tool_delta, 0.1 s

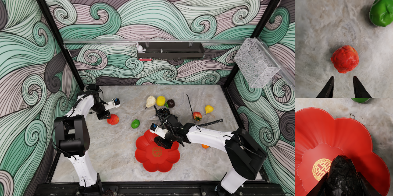R 77 830 378, -43 88 20, 45 2 89, 51. L -242 781 523, 24 95 21, 44 9 -89, 36. Camera 883, 0 76 64, 100 0 0

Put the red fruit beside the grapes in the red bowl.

R494505514497499500460 L501503504492503496501
